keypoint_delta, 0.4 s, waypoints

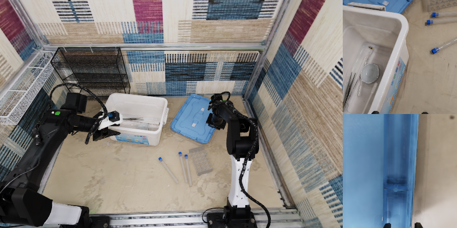R 250 860 605, 10 97 21, 90 1 -44, 22. L -230 621 426, 65 69 31, 19 24 -95, 35. Camera 886, 0 77 63, 100 0 0

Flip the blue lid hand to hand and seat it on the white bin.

R504516504499500501506499496 L500500500501502496499499504
